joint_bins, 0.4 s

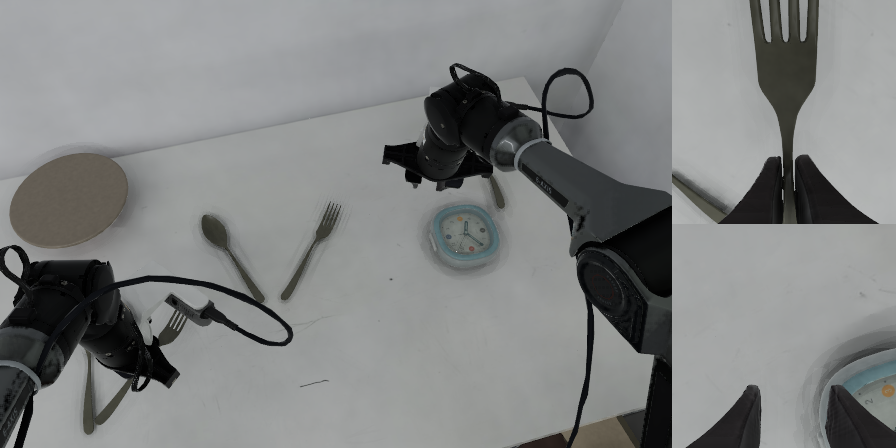R joints 14 118 -96 -7 58 38, 455 -207 96, 25 -5 -97, -38 -92 -5, 27. L joints -15 94 -61 -2 58 32, 291 221 82, 3 0 -100, -73 -68 -3, 5. Camera 13 44 770, 51 -13 -85, -25 -97 0

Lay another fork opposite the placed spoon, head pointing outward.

106 128 132 135 122 87 77 117 127 127 129 129 145 0
